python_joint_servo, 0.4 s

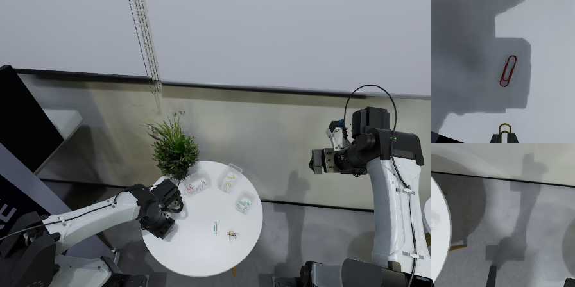R joints -12 76 98 -84 -6 -11, 270 -352 312, 49 -1 -87, 0 -100 1, 92. L joints -40 76 46 -56 0 -8, 164 174 59, 4 -4 -100, -52 -86 1, 7. Camera -123 -11 806, 70 0 -72, 1 -100 1
right.servo_j([-0.217, 1.322, 1.713, -1.463, -0.097, -0.193])
right.gripper.move(0.092)
left.servo_j([-0.693, 1.334, 0.795, -0.975, 0.001, -0.146])
left.gripper.move(0.007)

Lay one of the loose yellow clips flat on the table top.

left.servo_j([-0.689, 1.325, 0.802, -0.978, -0.005, -0.143])
left.gripper.move(0.002)
